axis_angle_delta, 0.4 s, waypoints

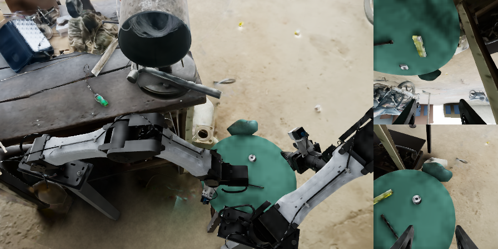R 323 -387 -102, 49 56 -67, 78 -63 5, 56. L 201 -160 -134, 53 -4 -85, 10 99 2, 55. Camera -151 -154 785, 46 14 -88, 30 -95 0

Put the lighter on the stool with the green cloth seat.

right rotation: 0.93 -0.35 0.11 0.1; gripper: 5.7
left position: 0.0 -0.1 1.6; rotation: -0.40 -0.84 -0.37 1.0; gripper: 5.5
